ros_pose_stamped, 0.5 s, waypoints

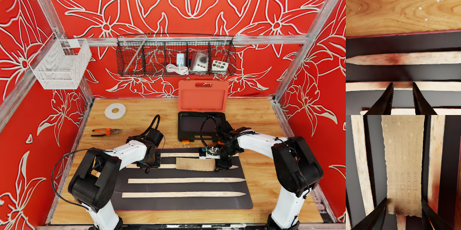R 293 -126 21, -2 29 -96, 100 -6 -4, 58. L 294 179 20, 20 0 -98, -2 -100 -1, 37. Camera -124 69 875, 65 0 -76, -1 -100 -1
right_pose: {position: {x: 0.2929, y: -0.1264, z: 0.0210}, orientation: {x: -0.722, y: -0.676, z: -0.090, w: 0.114}}
right_gripper: {position: 0.0577}
left_pose: {position: {x: 0.2943, y: 0.1794, z: 0.0200}, orientation: {x: -0.995, y: 0.010, z: -0.101, w: 0.002}}
left_gripper: {position: 0.0368}

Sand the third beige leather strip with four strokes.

right_pose: {position: {x: 0.2848, y: -0.1924, z: 0.0224}, orientation: {x: -0.716, y: -0.688, z: -0.073, w: 0.098}}
right_gripper: {position: 0.0418}
left_pose: {position: {x: 0.2888, y: 0.1817, z: 0.0090}, orientation: {x: -0.996, y: 0.011, z: -0.093, w: 0.006}}
left_gripper: {position: 0.0370}
